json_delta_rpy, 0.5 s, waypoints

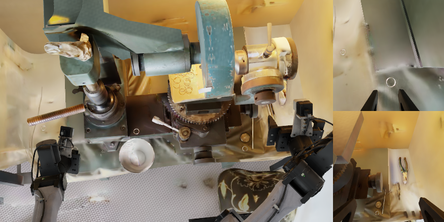R 269 -401 306, 83 -1 -56, -2 -100 -1, 92. L 291 232 41, 54 -11 -84, -25 -97 -3, 31. Camera 35 -55 1367, 26 -3 -97, -10 -99 0

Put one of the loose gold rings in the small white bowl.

{"left": {"position": {"x": 17.7, "y": -5.4, "z": -6.1}, "rotation": {"roll": -0.3, "pitch": -5.4, "yaw": -0.8}}}
